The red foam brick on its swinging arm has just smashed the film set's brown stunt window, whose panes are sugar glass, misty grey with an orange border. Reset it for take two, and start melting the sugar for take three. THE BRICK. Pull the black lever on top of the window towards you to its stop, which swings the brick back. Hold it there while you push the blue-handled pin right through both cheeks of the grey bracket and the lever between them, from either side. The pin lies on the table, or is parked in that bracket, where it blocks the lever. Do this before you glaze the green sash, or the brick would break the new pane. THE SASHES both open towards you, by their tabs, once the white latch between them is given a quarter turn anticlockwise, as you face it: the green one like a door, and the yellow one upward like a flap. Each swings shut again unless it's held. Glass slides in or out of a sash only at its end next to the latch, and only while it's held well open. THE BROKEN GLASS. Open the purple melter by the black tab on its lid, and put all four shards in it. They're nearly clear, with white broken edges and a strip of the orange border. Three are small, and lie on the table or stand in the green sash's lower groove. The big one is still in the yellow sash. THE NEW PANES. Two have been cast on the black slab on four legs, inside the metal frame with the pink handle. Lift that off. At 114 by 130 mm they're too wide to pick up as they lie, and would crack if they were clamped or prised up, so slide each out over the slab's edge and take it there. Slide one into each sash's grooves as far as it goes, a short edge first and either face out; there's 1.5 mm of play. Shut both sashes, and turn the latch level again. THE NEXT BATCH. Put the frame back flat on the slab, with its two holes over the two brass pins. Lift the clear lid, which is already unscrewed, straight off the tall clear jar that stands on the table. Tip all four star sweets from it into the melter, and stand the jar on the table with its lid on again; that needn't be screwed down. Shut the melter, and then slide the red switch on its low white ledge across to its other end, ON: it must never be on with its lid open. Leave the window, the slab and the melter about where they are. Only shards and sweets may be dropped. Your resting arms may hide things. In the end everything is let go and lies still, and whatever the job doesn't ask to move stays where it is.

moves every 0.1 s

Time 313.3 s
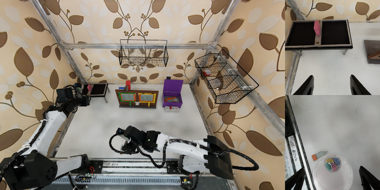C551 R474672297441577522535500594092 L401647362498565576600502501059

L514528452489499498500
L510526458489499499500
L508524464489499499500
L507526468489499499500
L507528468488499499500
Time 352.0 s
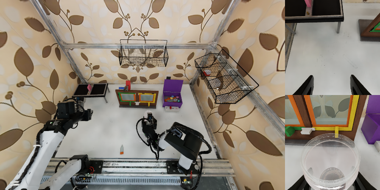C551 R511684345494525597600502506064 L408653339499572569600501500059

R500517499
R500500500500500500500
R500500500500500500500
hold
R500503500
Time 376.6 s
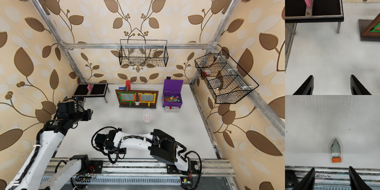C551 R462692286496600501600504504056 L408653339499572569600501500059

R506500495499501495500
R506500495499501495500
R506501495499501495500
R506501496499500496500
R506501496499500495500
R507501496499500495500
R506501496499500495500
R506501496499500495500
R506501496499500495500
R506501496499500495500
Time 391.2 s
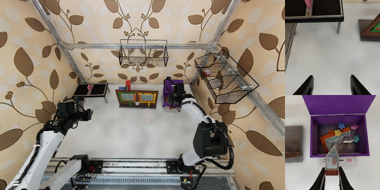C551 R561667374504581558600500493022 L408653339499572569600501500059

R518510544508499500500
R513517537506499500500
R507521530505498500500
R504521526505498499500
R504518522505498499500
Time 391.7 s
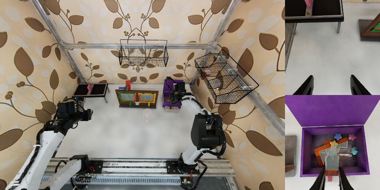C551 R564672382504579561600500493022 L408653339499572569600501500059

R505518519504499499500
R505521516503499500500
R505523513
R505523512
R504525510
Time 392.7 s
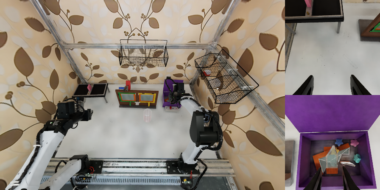C551 R564675386504577563600501493042 L408653339499572569600501500059

R504518505500500499518
R504518505
R504518505
R504519505
R504519505
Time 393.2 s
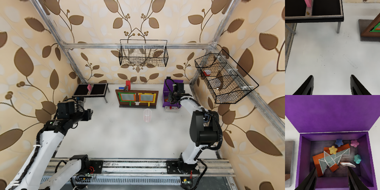C551 R564676387504577563600501493051 L408653339499572569600501500059

R503517504
R503511504
R504510504
R503510504
R503510504
R503510504
R503510504
R503510504
R503510504
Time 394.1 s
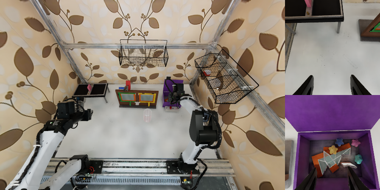C551 R564677387504577563600501493051 L408653339499572569600501500059

R503510504
R503510502
R503507501
R502502501
R501499502
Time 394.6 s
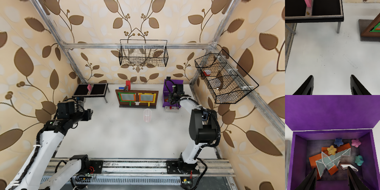C551 R565680387504578563600500493051 L408653339499572569600501500059

hold
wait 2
R502500507
R503500514
R504499518
R504495520
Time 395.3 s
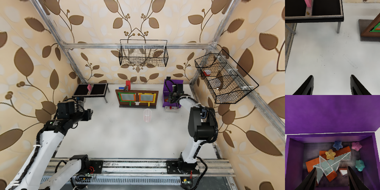C551 R566682391505578562600500493051 L408653339499572569600501500059

R505496513
R506500507
R505503501
R504503499
R501502494
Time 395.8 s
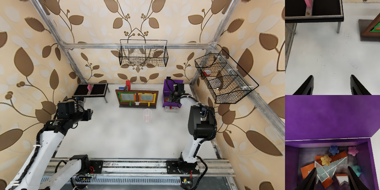C551 R569683392505578563600500492051 L408653339499572569600501500059

R499502489
R498498487
R498495484
R497491482
R496486483
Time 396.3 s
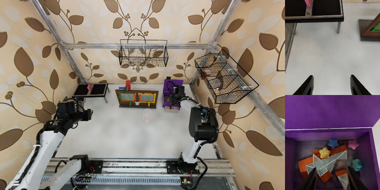C551 R569685388505578563600499493051 L408653339499572569600501500059

R494473487
R492461489
R492452491
R492446494
R492455497
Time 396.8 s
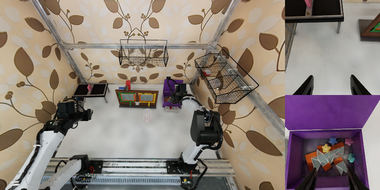C551 R568675386505578562600499493051 L408653339499572569600501500059

R492469495
R494483494
R496487495
R496485497
R496484498
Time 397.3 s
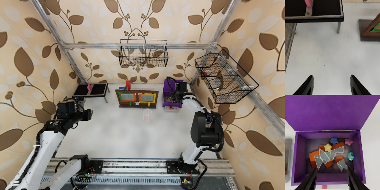C551 R568673385505579561600499494051 L408653339499572569600501500059

R496484499
R496484499
R496483500
R497483500503500501500
R497483501503500501500
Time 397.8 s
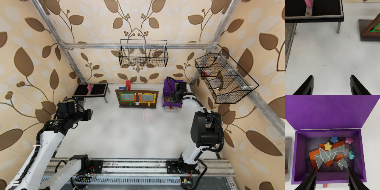C551 R568674384504579561600500493051 L408653339499572569600501500059

R497483501503500501500
R497483501503500500500
R497483501504500500500
R497483501504500501500
R497483501504500501500
R497484501503500501500
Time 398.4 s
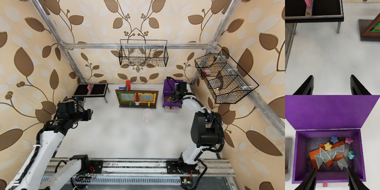C551 R568673384504579561600499493051 L408653339499572569600501500059

R497484501503500500500
R497484501503500500500
R497484501503500501500
R497484502503500501500
R497484502503500501500
R497484502504500500500
R497485501503500500500
R497485501503500501500
R491473515510500500516
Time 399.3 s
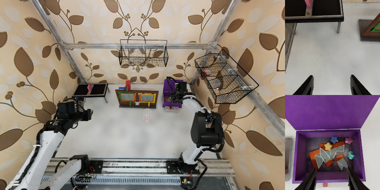C551 R568673384504579561600500493054 L408653339499572569600501500059

R485460529517500500516
R480448541524500499508
R480442549528501499500
R483444551529502499500
R485447552528503499500
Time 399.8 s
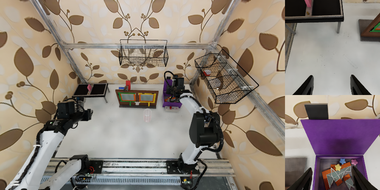C551 R560657398503561579600500496066 L408653339499572569600501500059

R485451551527503499500
R484450550527503499500
R489461536521503499500
R495472522515503500500
R500482511509502500500
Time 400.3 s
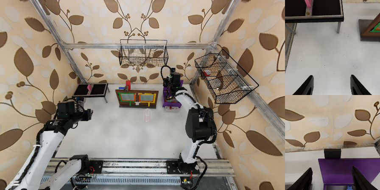C551 R555646411505542591600499495066 L408653339499572569600501500059

R501488507506502500500
R501491506504502500500
R501492505503502500500
R500493505503502500500
R500493505503501500500
R500493505503501500500
R500493505503501500500
R500493505503501500500
R500493505503501500500
R500493505503501500500
R500494505503501500500
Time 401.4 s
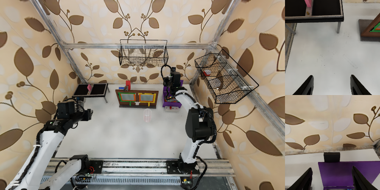C551 R555645412506540592600499494066 L408653339499572569600501500059

R500496504
R499498502
hold
hold
hold
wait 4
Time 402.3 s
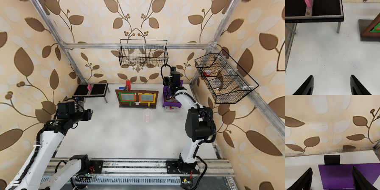C551 R555644413506538592600499494066 L408653339499572569600501500059

hold
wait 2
R500503506500500500495
R501506513500500500495
R501509518500500500495
R501512518499500500495
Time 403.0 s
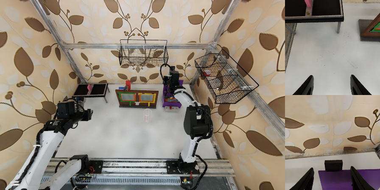C551 R555646417506538592600499494060 L408653339499572569600501500059

R502511516499500501495
R503508515
R503505511
R502504507
R502503503499500500495
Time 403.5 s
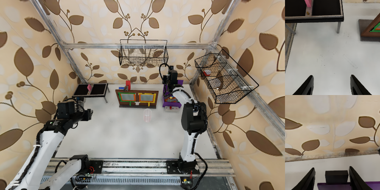C551 R554648422506538592600499494055 L408653339499572569600501500059

R502502501499500500495
R503502500499500500495
R504503499499500500495
R504504499499500500495
R503504499499500501495
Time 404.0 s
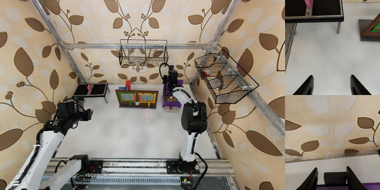C551 R555648422507537592600499493046 L408653339499572569600501500059

R502504499499499501495
R502504499499499501495
R501504499499499501495
R500504499499499501495
R500504499499499501495
